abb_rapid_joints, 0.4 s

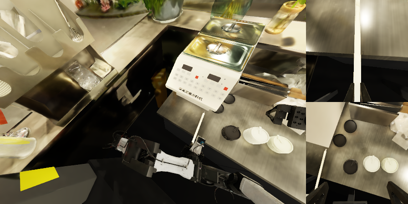R joints -12 77 98 -83 -5 -11, 277 -353 319, 47 -1 -88, 0 -100 1, 94. L joints -89 126 84 -43 -44 -72, 126 -105 31, 70 -5 -72, -21 -97 -14, 10. Camera 34 15 729, 40 27 -88, 30 -94 -15
T_ROB_R: MoveAbsJ [-11.6,76.7,97.6,-83.4,-4.8,-10.6], vmax, fine, tool0;
T_ROB_R: g_MoveTo 94.4;
T_ROB_L: MoveAbsJ [-89.2,126.1,84.1,-42.6,-43.9,-71.5], vmax, fine, tool0;
T_ROB_L: g_MoveTo 10.4;

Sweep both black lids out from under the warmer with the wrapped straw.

T_ROB_R: g_MoveTo 94.6;
T_ROB_L: MoveAbsJ [-89.3,126.2,85.1,-37.2,-44.1,-72.4], vmax, fine, tool0;
T_ROB_L: g_MoveTo 0.0;
